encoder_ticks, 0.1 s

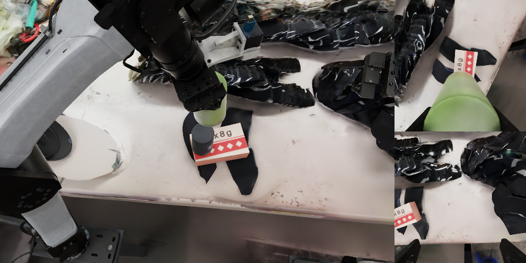R joints 3 85 101 -82 -2 4, 313 -281 299, 41 5 -91, -1 -100 -6, 94. L joints -42 107 126 -89 7 20, 280 23 291, 18 -31 -93, -89 -45 -2, 67. Camera 6 -11 699, 42 9 -90, 14 -99 -3
2078,3011,3199,1111,2028,2094,94,1575,3265,3480,1037,2125,2276,67

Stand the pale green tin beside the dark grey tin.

2078,3011,3199,1111,2028,2094,95,1549,3327,3511,1080,2114,2241,47
